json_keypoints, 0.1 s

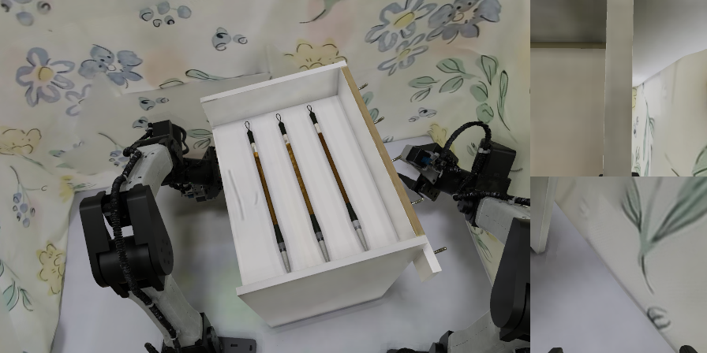R 412 -184 101, 62 68 -40, 78 -48 40, 61. L 371 174 109, 21 -82 -54, 97 26 -2, 10. Camera -9 6 853, 45 14 -88, 7 -99 -12
{"right": {"points": [338.6, -265.0, 149.2, 380.6, -164.3, 84.8, 444.1, -202.9, 116.9]}, "left": {"points": [345.6, 272.1, 173.5, 385.5, 177.9, 108.9, 356.1, 170.0, 109.5]}}

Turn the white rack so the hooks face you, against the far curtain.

{"right": {"points": [350.7, -256.7, 153.9, 380.8, -140.7, 112.4, 448.5, -177.4, 139.3]}, "left": {"points": [370.3, 260.2, 172.5, 392.0, 162.4, 105.7, 372.1, 160.2, 105.3]}}
